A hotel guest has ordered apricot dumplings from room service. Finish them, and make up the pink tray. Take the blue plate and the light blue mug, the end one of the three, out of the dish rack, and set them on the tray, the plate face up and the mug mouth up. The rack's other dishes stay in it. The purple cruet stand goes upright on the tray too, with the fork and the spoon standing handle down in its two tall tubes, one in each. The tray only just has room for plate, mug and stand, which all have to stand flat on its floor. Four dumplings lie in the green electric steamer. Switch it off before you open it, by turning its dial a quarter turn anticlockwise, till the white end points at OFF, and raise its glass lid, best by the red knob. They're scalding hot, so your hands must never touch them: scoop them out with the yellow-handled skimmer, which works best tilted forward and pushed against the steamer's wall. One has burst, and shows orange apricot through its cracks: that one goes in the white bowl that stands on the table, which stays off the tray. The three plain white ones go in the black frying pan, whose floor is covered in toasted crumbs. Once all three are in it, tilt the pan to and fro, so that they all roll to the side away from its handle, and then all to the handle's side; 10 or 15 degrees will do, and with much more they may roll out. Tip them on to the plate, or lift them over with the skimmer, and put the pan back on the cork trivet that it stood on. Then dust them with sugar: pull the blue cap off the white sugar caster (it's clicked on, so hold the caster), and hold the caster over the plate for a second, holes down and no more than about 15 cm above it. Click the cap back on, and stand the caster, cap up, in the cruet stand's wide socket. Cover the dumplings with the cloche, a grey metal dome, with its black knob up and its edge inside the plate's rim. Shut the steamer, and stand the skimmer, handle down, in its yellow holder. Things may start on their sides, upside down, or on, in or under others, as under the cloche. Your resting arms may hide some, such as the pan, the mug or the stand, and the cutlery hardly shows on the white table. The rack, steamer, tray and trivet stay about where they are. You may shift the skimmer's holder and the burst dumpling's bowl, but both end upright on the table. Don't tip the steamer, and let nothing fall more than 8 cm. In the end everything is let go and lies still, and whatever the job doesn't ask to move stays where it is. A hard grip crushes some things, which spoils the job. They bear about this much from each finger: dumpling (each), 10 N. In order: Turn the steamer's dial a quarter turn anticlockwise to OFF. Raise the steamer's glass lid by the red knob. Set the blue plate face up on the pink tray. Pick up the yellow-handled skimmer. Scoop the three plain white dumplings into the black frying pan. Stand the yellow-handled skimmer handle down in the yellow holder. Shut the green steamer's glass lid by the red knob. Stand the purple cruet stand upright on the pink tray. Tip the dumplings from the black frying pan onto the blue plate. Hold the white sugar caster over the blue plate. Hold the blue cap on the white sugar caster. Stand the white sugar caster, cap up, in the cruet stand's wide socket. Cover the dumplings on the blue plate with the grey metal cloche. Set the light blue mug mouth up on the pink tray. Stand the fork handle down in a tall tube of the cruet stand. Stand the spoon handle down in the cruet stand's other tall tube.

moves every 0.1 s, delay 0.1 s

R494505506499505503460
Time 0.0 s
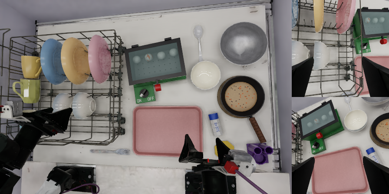C578 R513650231499539592593535486090 L398648253517551584596472498089

R488510513499510506460
R478518518496511506460
R474521521495512506477
R473519522497512507481
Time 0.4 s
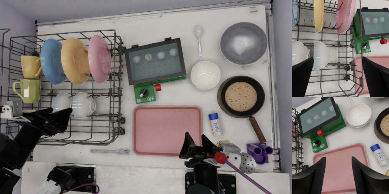C578 R506656234501547588592535481037 L398648253517551584596472498089

R483509516500511506492
R483509515500510506500
R480510516500509506500
R473515517498508505500
